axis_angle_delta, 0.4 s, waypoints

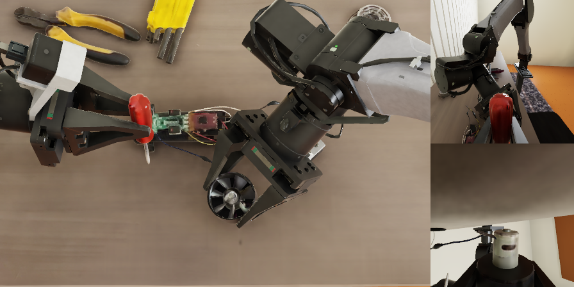R 185 27 61, -56 61 -56, -76 -65 5, 53. L 233 115 192, -13 -99 -4, -99 13 11, 19. Camera -8 27 869, 30 2 -95, 0 -100 -2

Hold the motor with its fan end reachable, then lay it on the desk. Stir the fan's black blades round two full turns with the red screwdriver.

right position: 0.0 0.9 2.8; rotation: 0.92 0.39 -0.07 7.2; gripper: 1.2
left position: -1.0 -0.7 1.9; rotation: -0.38 -0.62 -0.69 6.9; gripper: 0.0
